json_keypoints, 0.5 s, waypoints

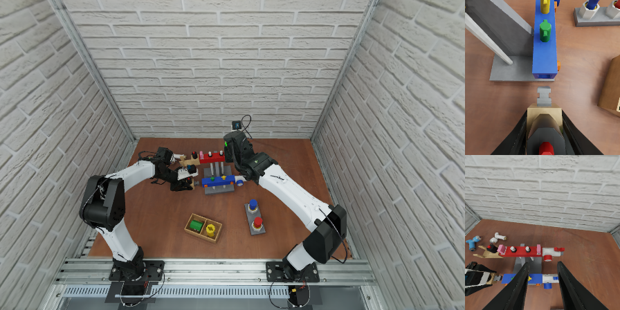R 387 -81 318, 86 12 -49, 14 -99 0, 40. L 351 138 80, 10 -62 -78, -99 -16 -1, 37. Camera -140 -73 889, 64 1 -77, 1 -100 0
{"right": {"points": [283.3, -95.7, 377.1, 382.5, -51.8, 317.7, 390.8, -111.0, 317.8]}, "left": {"points": [338.6, 212.7, 173.4, 322.8, 133.5, 80.2, 379.1, 142.4, 80.5]}}

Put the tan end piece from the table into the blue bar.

{"right": {"points": [283.3, -95.6, 377.4, 382.5, -51.7, 317.9, 390.7, -111.0, 318.0]}, "left": {"points": [338.9, 210.8, 172.9, 341.2, 133.2, 80.9, 361.0, 136.2, 81.1]}}
